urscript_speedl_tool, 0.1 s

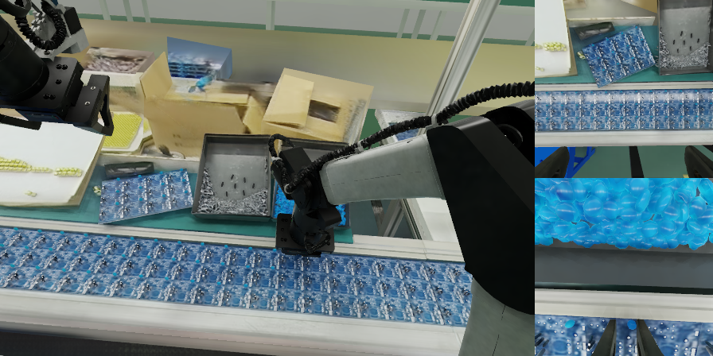R 81 521 382, -3 97 25, 100 4 -5, 17. L -247 226 355, 4 89 46, 100 0 -8, 94. Camera 527, 3 66 75, 100 -4 0

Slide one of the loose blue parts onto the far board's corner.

speedl(in_tool([0.043, 0.029, -0.034, -0.08, -0.10, -0.02]), a=5) # right
rq_move(208) # right
speedl(in_tool([0.000, 0.000, 0.000, 0.00, 0.00, 0.00]), a=5) # left
rq_move(0) # left
